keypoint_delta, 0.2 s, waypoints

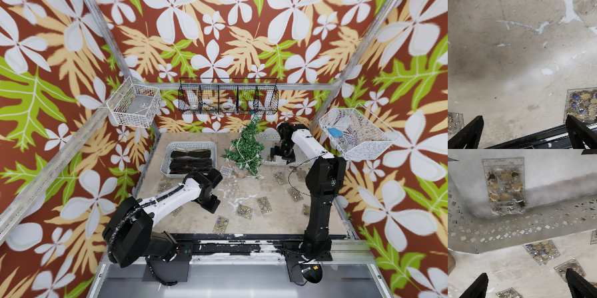R 325 694 473, 0 100 -2, 97 -1 -25, 86. L -88 731 235, -1 100 1, 88 1 -48, 85. Camera 800, 0 78 63, 100 0 0

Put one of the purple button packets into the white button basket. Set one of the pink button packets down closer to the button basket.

R482483453495499507504500504 L467500499514499520486500474
